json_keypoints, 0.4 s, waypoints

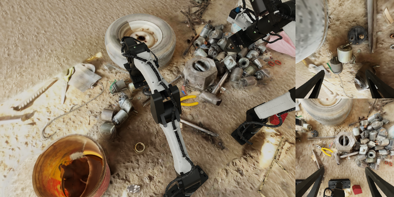R 271 -260 331, 47 -3 -88, -3 -100 2, 94. L 511 87 119, 21 -5 -98, -96 20 -22, 94. Camera 5 407 895, 42 -33 -85, -62 -79 0
{"right": {"points": [214.5, -256.4, 436.8, 272.1, -202.6, 329.8, 269.2, -316.6, 331.8]}, "left": {"points": [485.4, 92.5, 236.4, 456.7, 97.9, 106.8, 565.6, 75.2, 131.9]}}

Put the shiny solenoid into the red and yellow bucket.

{"left": {"points": [496.0, 92.5, 184.2, 476.5, 96.8, 56.9, 565.5, 75.3, 77.0]}}
